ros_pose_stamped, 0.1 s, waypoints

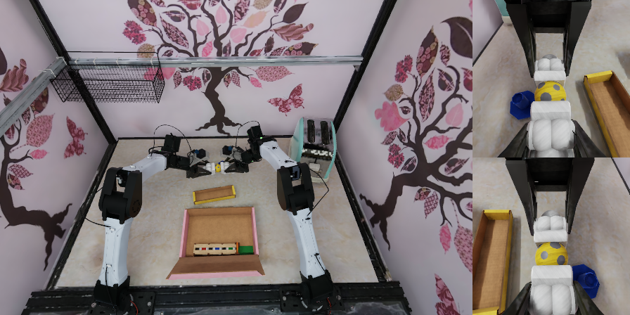R 497 -36 82, 3 81 -59, 99 6 14, 42. L 491 47 78, 12 -87 -48, -99 -6 -15, 41. Camera -143 -54 879, 65 -2 -76, -3 -100 0
right_pose: {position: {x: 0.4966, y: -0.0359, z: 0.0821}, orientation: {x: -0.587, y: -0.671, z: -0.352, w: 0.285}}
right_gripper: {position: 0.0417}
left_pose: {position: {x: 0.4913, y: 0.0468, z: 0.0782}, orientation: {x: 0.598, y: -0.617, z: 0.414, w: 0.301}}
left_gripper: {position: 0.0414}

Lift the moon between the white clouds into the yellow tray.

right_pose: {position: {x: 0.4461, y: -0.0247, z: 0.1065}, orientation: {x: -0.569, y: -0.679, z: -0.339, w: 0.316}}
right_gripper: {position: 0.0253}
left_pose: {position: {x: 0.4362, y: 0.0498, z: 0.1034}, orientation: {x: 0.614, y: -0.591, z: 0.416, w: 0.318}}
left_gripper: {position: 0.0245}
